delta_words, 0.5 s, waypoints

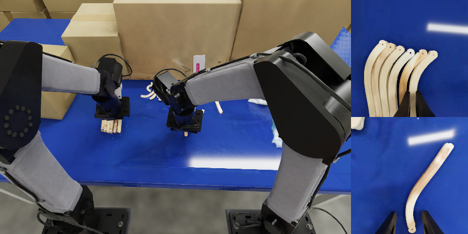R 33 540 368, 8 94 32, 98 -2 -18, 37. L -202 545 418, -5 94 33, 100 2 8, 9. Camera 562, 0 80 60, 100 1 0

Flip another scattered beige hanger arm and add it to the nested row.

R right 1 down 6 near 1 tipaway 1 cw 1 tipleft 1 open 1 L right 1 down 1 near 3 ccw 1 tipright 1 close 8
